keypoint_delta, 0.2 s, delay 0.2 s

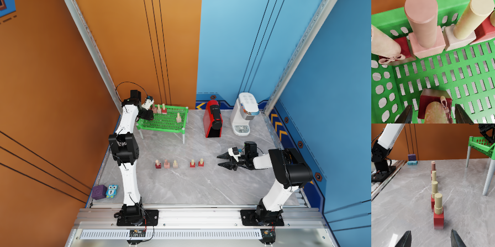R 187 796 388, -100 8 1, 1 3 100, 42. L -243 742 677, 20 87 46, 92 -1 -39, 45. Camera 892, 0 77 64, 100 1 0

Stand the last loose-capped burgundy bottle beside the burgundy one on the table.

R500500500500500505500499496 L506508504503499503495498506
